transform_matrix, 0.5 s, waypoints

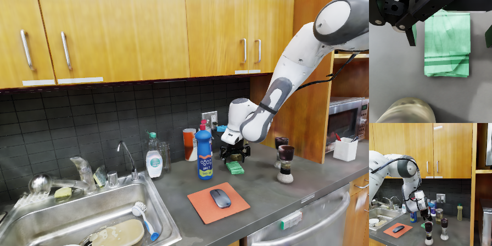R 670 31 31, 26 -10 -96, 38 92 1, 87. Camera -21 575 441, 90 -38 -21, -40 -91 -8
matrix: -0.885 0.383 0.264 0.670 0.369 0.924 -0.104 0.031 -0.284 0.006 -0.959 0.031; gripper: 0.087

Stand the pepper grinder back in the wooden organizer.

matrix: -0.574 0.753 0.322 0.495 0.652 0.658 -0.377 0.021 -0.496 -0.006 -0.869 0.114
